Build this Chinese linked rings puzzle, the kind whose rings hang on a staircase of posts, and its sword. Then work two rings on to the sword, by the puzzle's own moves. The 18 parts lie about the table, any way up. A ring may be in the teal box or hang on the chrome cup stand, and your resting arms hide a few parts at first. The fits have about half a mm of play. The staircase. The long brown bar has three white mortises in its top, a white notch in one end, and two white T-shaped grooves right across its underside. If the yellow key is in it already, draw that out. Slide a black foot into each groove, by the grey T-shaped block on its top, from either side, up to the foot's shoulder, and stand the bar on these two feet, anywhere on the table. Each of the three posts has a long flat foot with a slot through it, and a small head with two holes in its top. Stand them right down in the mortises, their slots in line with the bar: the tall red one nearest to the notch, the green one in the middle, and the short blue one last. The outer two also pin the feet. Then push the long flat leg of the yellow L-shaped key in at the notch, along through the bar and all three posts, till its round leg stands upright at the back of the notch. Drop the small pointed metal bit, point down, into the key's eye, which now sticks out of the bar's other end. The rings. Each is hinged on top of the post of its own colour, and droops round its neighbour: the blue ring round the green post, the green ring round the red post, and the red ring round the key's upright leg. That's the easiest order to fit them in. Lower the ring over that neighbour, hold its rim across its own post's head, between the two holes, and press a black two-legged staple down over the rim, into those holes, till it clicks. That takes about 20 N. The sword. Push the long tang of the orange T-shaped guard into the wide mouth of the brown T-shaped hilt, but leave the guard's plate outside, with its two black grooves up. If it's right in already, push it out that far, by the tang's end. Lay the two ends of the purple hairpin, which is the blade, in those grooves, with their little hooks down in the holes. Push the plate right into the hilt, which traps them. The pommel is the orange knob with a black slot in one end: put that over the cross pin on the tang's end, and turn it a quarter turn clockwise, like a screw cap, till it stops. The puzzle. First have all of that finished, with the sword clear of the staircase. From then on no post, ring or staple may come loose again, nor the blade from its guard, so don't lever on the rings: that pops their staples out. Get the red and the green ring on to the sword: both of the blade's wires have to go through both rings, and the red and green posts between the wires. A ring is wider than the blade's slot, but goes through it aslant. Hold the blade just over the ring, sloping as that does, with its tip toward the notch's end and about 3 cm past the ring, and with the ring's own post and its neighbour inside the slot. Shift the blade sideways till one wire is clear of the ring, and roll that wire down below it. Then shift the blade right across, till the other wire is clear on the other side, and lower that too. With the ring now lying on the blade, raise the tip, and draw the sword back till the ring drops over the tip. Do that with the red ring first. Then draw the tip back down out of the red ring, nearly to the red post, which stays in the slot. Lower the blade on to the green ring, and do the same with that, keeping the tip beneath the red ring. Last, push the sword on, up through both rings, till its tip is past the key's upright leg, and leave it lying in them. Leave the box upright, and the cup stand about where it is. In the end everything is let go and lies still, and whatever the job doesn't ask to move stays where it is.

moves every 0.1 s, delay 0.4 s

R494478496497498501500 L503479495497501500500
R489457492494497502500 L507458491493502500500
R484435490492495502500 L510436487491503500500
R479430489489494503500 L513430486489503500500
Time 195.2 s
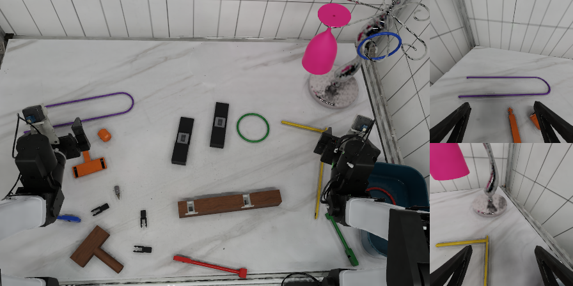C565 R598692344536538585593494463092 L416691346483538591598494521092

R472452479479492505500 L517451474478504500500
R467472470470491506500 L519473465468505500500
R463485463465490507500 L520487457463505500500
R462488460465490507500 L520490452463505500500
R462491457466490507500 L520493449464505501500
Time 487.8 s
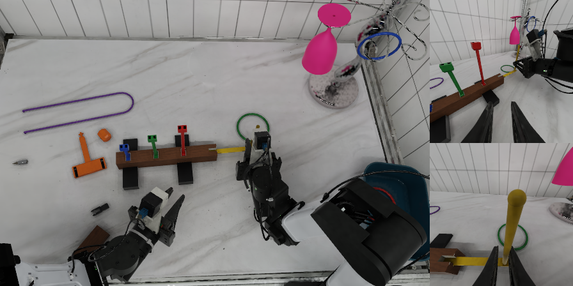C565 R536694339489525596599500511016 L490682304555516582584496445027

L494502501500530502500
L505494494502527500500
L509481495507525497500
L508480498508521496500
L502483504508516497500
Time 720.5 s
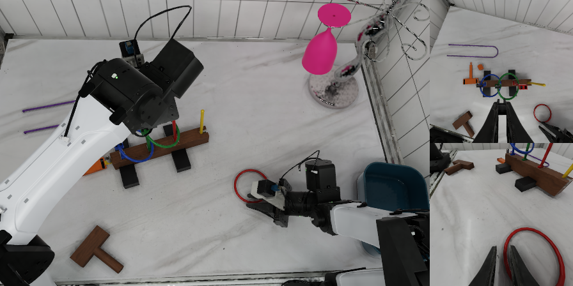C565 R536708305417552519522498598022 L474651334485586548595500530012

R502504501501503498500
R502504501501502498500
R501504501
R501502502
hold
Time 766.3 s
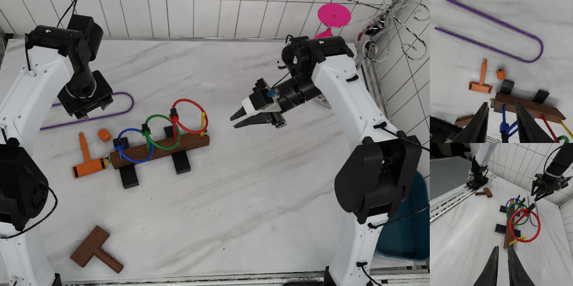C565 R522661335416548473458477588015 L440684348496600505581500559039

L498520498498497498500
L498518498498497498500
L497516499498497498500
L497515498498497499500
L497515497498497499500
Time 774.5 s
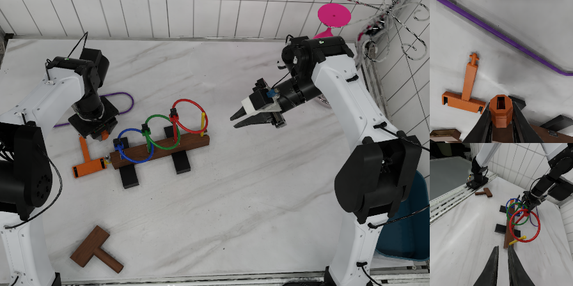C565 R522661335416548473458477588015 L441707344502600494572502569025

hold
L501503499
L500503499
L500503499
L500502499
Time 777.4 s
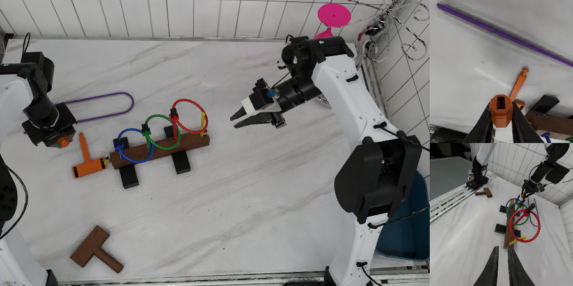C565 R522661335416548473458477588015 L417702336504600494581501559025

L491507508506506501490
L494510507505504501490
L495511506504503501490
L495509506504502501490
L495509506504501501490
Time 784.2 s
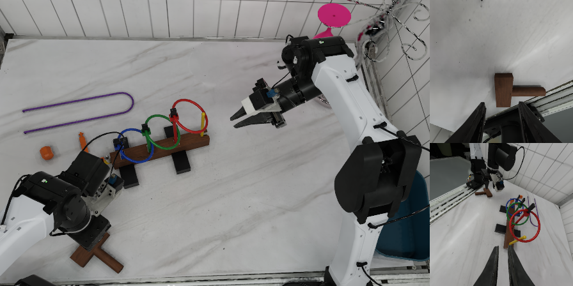C565 R522661335416548473458477588015 L444700284498600495582499443048

L503498502503500498500
L503498501503500499500
L502499500
hold
hold
hold
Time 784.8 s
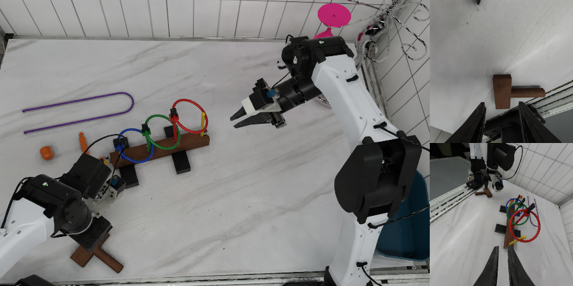C565 R522661335416548473458477588015 L445700284499600497581499441048

hold
L500509500
L500516500
L500520500
L501516503
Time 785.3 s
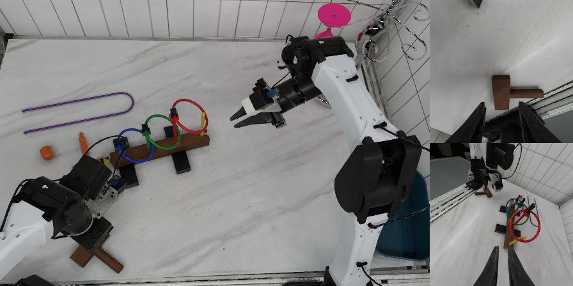C565 R522661335416548473458477588015 L445700284500600499581499442048

L502513504
L502511505
L502511503
L501511502
L501511502
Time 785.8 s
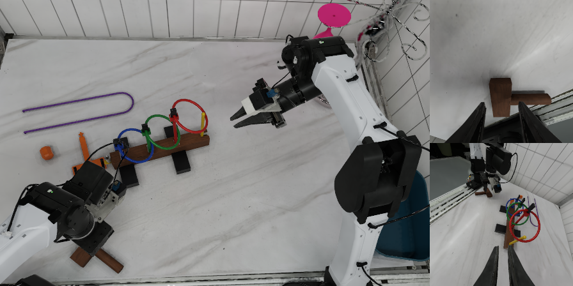C565 R522661335416548473458477588015 L445705283499600498581499442048

L501511502
L501509502
L501505502
L501503501
L500502501
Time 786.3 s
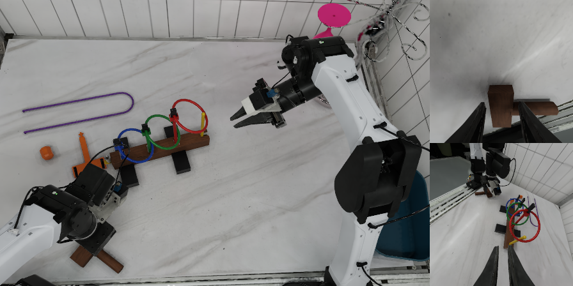C565 R522661335416548473458477588015 L445709284500600499581499442048

hold
L500502499
hold
hold
L500503500
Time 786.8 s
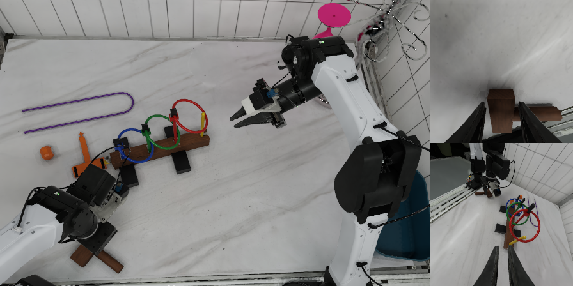C565 R522661335416548473458477588015 L445711284500600500581500442048

L500506500
L500508500
L500508500
L501505501
L501502502
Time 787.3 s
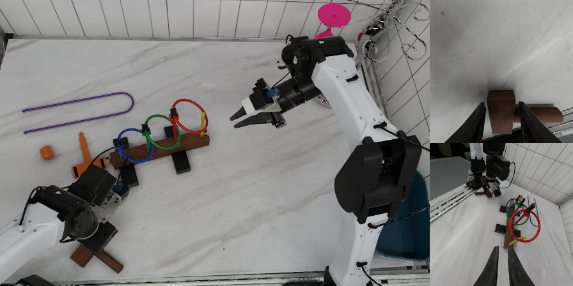C565 R522661335416548473458477588015 L445711284500600499581499442048

hold
hold
hold
L500500500499500500476
L500500500499500500476
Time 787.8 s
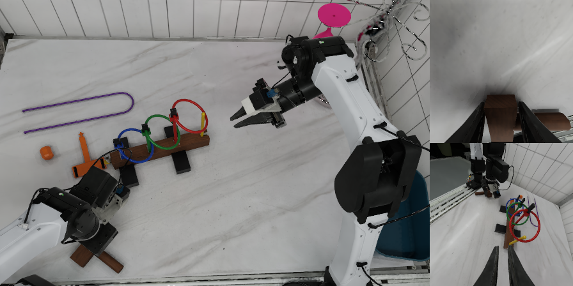C565 R522661335416548473458477588015 L445714284500600498581499442048

L500500500500500500487
L500500500500500500489
L500500500500500500489
L500500500500500500489
hold
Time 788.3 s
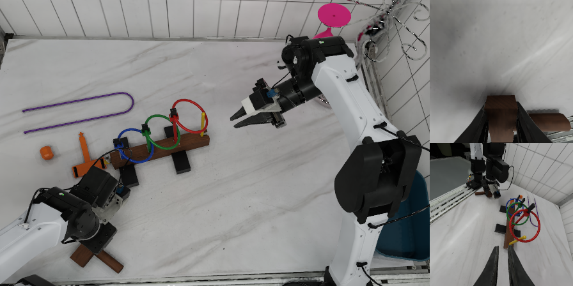C565 R522661335416548473458477588015 L445714284500600498581499442036

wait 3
R497500485504504495500 L500486500
R493500471509508489500 L500471500
R494497479513508490500 L500471501
R488488490527508490514 L508465505502496496490
R486493499531511489514 L513466504502493494490
R489504506525510490508 L512472502501493494490
R486499507528511490511 L521474506503490490490
R485495508530513489511 L528476508504486487490
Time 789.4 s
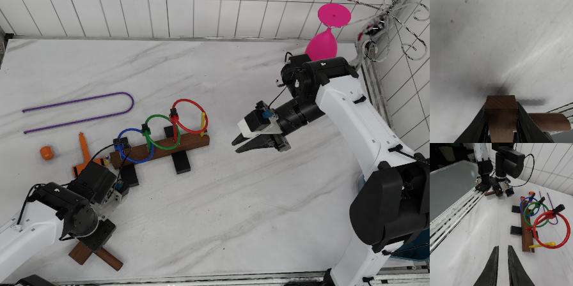C565 R523661320421554472460489591018 L446708285500600499581500442036

R488497511527512492506 L526480507504488489490
R485488508529513492509 L531477512506486486490
R483487509531515492509 L534474515507483484490
R485490513527514495505 L529477515507486486490
R482485509529514495500 L533474518508485484490
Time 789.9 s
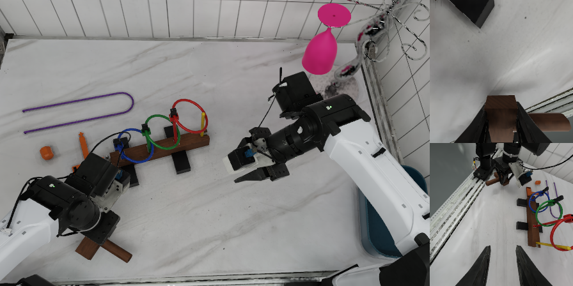C565 R521662305432571484462484591039 L451700287507600503586495450036

R481483510530517495500 L536472520509483483490
R480483513527514498500 L532475517508487485490
R482480524523513504500 L535471520509485483490
R486480537519513509500 L538469522510483481490
R483481535517509511500 L544464525512481479490
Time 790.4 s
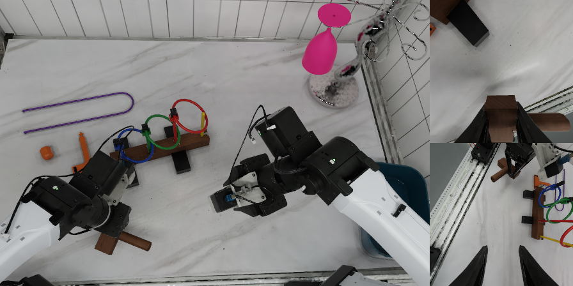C565 R520663294447585500463477590047 L460696290517598510592488464036

R480480532516506512500 L547461528513479478490
R479479530516505513500 L535466524511483482490
R478478528516503513500 L531468525510483483490
R478478525514502513500 L528470524509484485490
R478479522513501513500 L530470522510485485490
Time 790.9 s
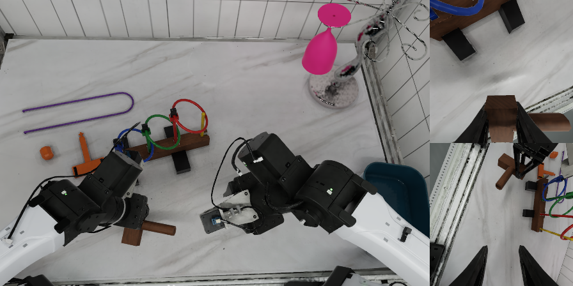C565 R521664290456589511466472590047 L472690295529593521594475478036

R479482519511500511500 L525474519509489488490
R482484516509499510500 L521475518508490488490
R484487513507499508500 L519476518508491489490
R487489510506499507500 L520476517508491489490
R490491508504499505500 L519476516508493490490
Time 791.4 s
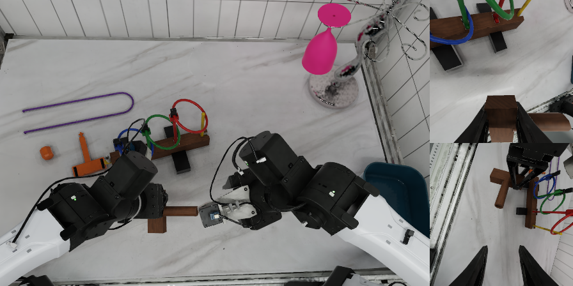C565 R519662294454587519471465589047 L482684299537587533593464491036

R493494505503499504500 L517477515507493491490
R495496502 L516477515507494491490
R497498501 L517477514507494491490
L516477514507494491490
L514478513507495492490
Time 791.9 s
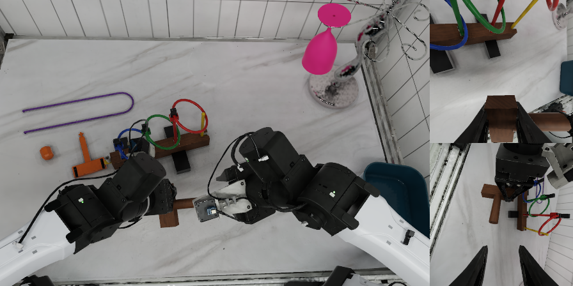C565 R516659297449582524473458587047 L486682302539583540591458498036

L512480512506496493490
L510481510506497494490
L509482509505498494490
L509482509505499494490
L509482509505499495490
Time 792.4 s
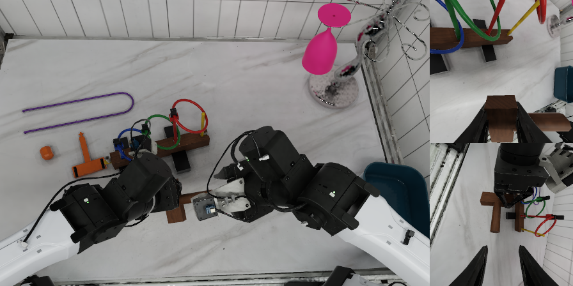C565 R515658297447581525474456586047 L488681304540581544589455502036

L508484508505499495490
L505489505504499497490
L502496502
hold
hold
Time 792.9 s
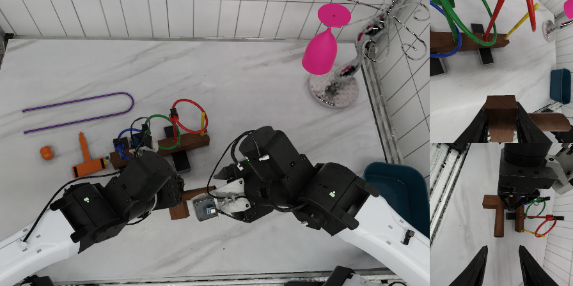C565 R515658297447581525473456586047 L490678306542578546588452502036

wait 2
R496509503
R491516506499500500500
R489519507
R488520508
R488515507
R488511506
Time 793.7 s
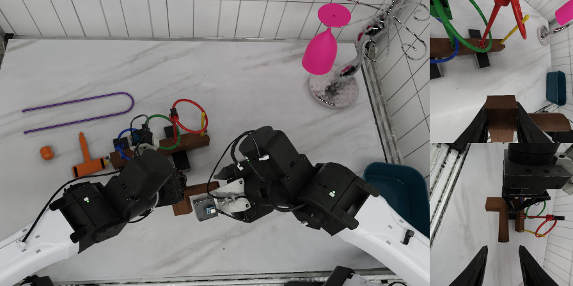C565 R515659297447581525473456586047 L491676307543576549587451501036

R490508505
R491507504
R492508503
R492510503
R491511502
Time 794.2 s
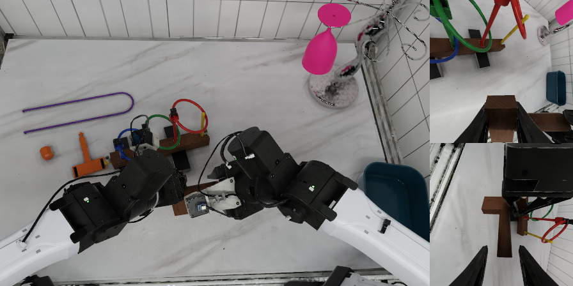C565 R512665300448582524473458586047 L491676307543576549587451501036

R491510502
R493507501
R495505500
R496504500
R496504499
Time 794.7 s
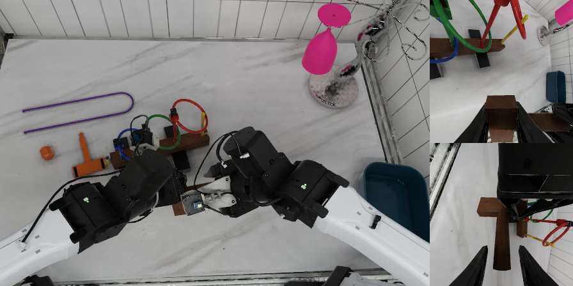C565 R510668301447582524473457586047 L491676307543576549587451501036

R497504499
R497504499
R498504500
R499502500
hold
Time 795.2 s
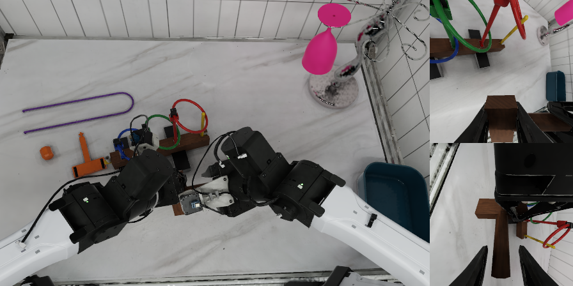C565 R509668301447581524473457586047 L491676307543576549587451501036

hold
hold
R500500501500500499462
R500500500500500499462
R500500500499500500479
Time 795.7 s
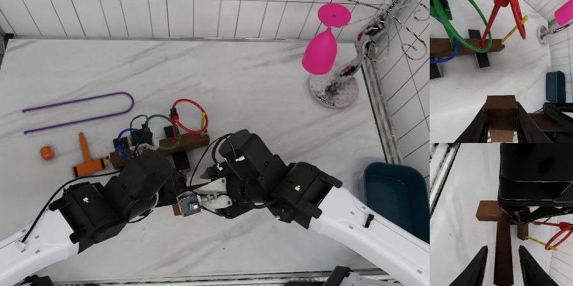C565 R509669301446581524474457586047 L491676307543576549587451501036

R500500500500500500490
R500500500500500500490
R500500500500500500490
hold
hold
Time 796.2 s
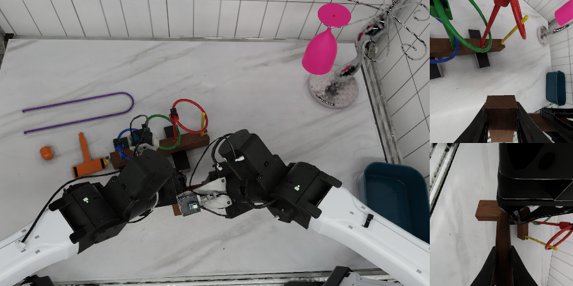C565 R509669301447581524474457586019 L491676307543576549587451501036

hold
hold
L500501500499500500518
L500500499499500500518
L500500499500500500514
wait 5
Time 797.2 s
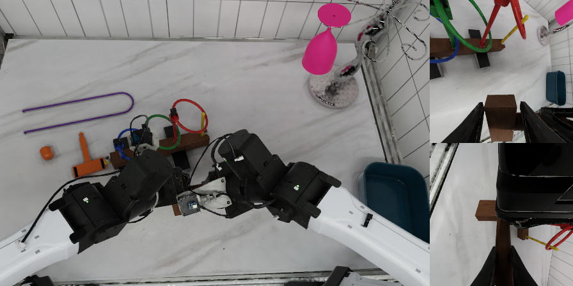C565 R509670301447581524474457587019 L491676307543576549587451501052

L494493494
L489484489
L485477485
L484473484
L488483489
L491495494498499502500
L495504498498499503500
L497505500498499503500
L498503501
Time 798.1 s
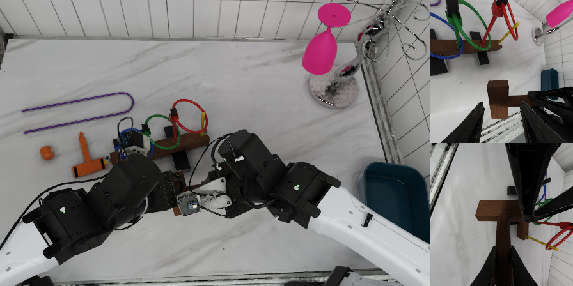C565 R509670301447581524474457587019 L488668302545574550586448499053

L499502502
L500501503
L500500503
L500501502
hold
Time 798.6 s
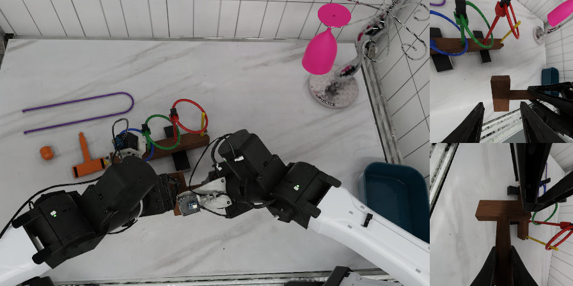C565 R509670301447581524474457587020 L486667300544576548587450500053

hold
L494501500499496500500
L488502498497493499500
L483503497495490499500
L480503496494488499500
L476504495493486499500
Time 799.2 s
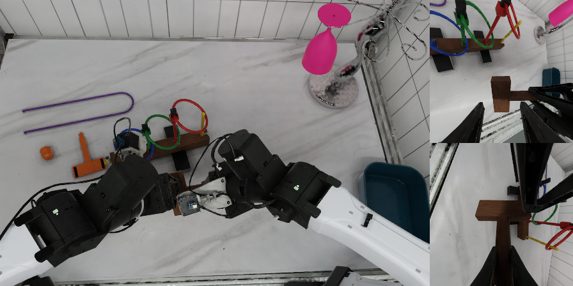C565 R509670301447581524474457587020 L486668301543576548587451501053

L474506495493485499500
L472506494492484499500
L471508494492484499500
L467511493490481499500
L464513493488479499500
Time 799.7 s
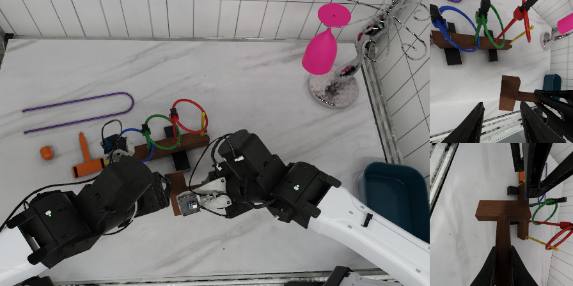C565 R509670301447581524474457587020 L481668299538579549585450514053

L461517493487477500500
L460519493486476500500
L461521493485476500500
L461522493484476499500
L464523494484476499495
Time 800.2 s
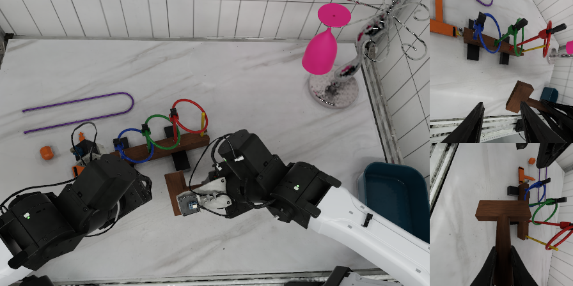C565 R509670301447581524474457587020 L471669298530582549577449538053

L467524495484477498495
L470526497483478498500
L471528499483478498500
L474529501483478497500
L476528503483478497500
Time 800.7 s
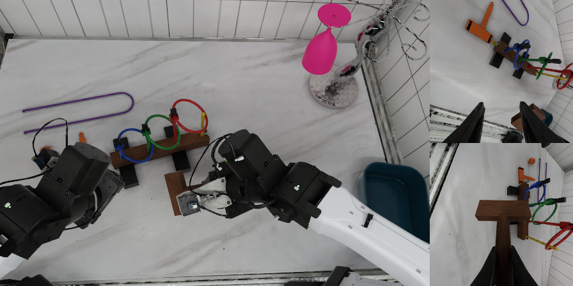C565 R509669301447581524474457586020 L457672299516588545558455567050

L478528506483478496500
L479527509484478496500
L482524513486478495500
L484521517488478495500
L485521520489477495500
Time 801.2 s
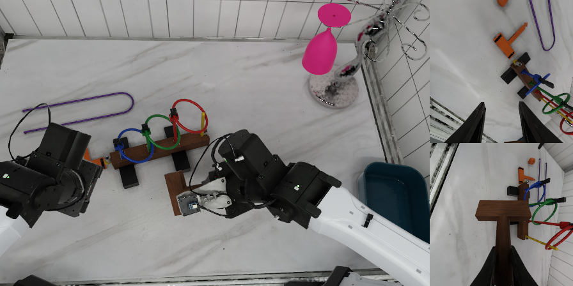C565 R509669301447581524474457586020 L445680303505594532532468589048

L485522522489476495500
L486522522489477496500
L489520519490480496500
L492517514491483496500
L496511505493488496500
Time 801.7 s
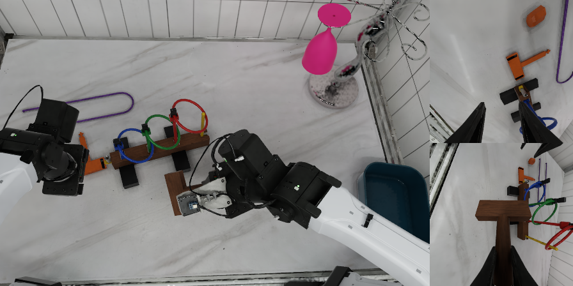C565 R509669301447581524474457586020 L437690310501599516502484599048

L497509502494490497500
L498509500494491497500
L497510501493492497500
L497511499493492497500
L498509498493493497500
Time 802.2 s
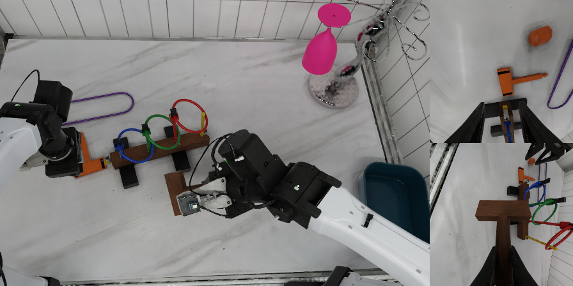C565 R509669301447581524474457586020 L432696320501600508480492598048

L499508497493493497500
L499508497493494497500
L498509495492494498500
L499508491492495498500
L500506489493497498500
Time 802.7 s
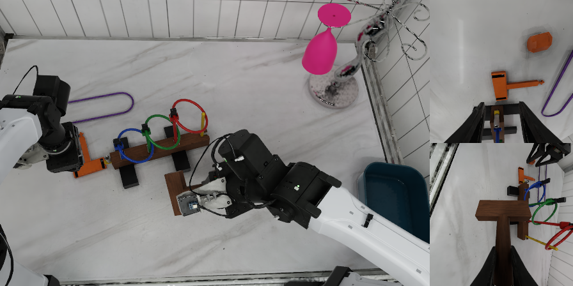C565 R509669301447581524474457587020 L430698323501600506471495596048

L501504487494498498500
L501504487494498498500
L501504487494498498500
L501504487494499498500
L501503488494499498500
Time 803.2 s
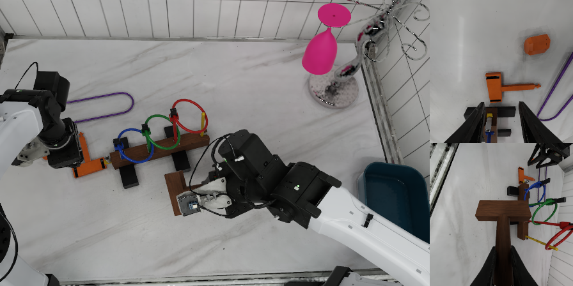C565 R509669301447581524474457587020 L429700326501600504467496594048

L501503490495499499500
L501503493497500499500
L501503496
L500502498
L500502498
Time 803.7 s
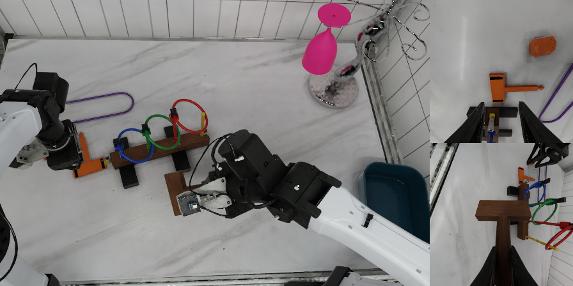C565 R509669301447581524474457587020 L430700324503600501466500594048

L500502499
hold
hold
hold
hold
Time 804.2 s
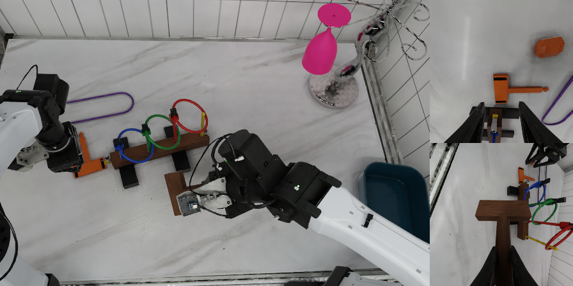C565 R509669301447581524474457587020 L430700323504600499465502594048

L500508501
L500514501
L500518502
L500515504
L500512506503500500500
L500509507505500500500
L500509506505500500500
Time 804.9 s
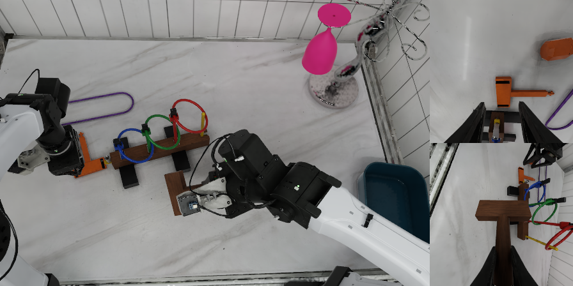C565 R509669301447581524474457587020 L430703321504600498465503594048

L500509506505500500500
L500507507506500500500
L500505508506500500500
L500502508505500500500
L500499508505500500500
